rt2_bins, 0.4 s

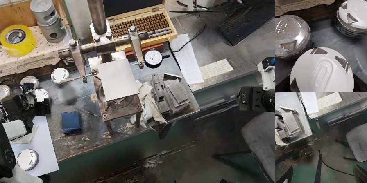R 279 -359 309, 45 1 -89, -2 -100 -3, 94. L 397 425 22, 76 0 -65, 0 -100 0, 83. Camera 13 5 924, 43 -1 -91, -1 -100 1

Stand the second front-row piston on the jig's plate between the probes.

0 128 128 128 128 128 128 0 119 122 163 127 129 128 110
